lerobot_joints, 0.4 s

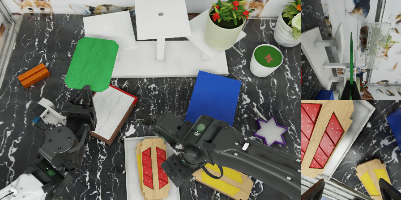R joints 54 90 64 -62 0 16, 159 -82 81, 1 2 -100, 61 -79 -1, 90. L joints -37 62 18 42 -31 -90, 316 180 212, 100 -9 -4, 4 -4 100, 3. Camera -17 6 836, 44 1 -90, 2 -100 -1
{"right_j1.pos": 53.7, "right_j2.pos": 89.7, "right_j3.pos": 63.7, "right_j4.pos": -62.3, "right_j5.pos": -0.1, "right_j6.pos": 16.5, "right_grip.pos": 98, "left_j1.pos": -37.2, "left_j2.pos": 61.6, "left_j3.pos": 17.5, "left_j4.pos": 41.5, "left_j5.pos": -31.2, "left_j6.pos": -89.9, "left_grip.pos": 3}

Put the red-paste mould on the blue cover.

{"right_j1.pos": 59.2, "right_j2.pos": 98.8, "right_j3.pos": 74.4, "right_j4.pos": -62.7, "right_j5.pos": 0.1, "right_j6.pos": 44.5, "right_grip.pos": 100, "left_j1.pos": -37.2, "left_j2.pos": 61.6, "left_j3.pos": 17.5, "left_j4.pos": 41.5, "left_j5.pos": -31.2, "left_j6.pos": -89.9, "left_grip.pos": 0}
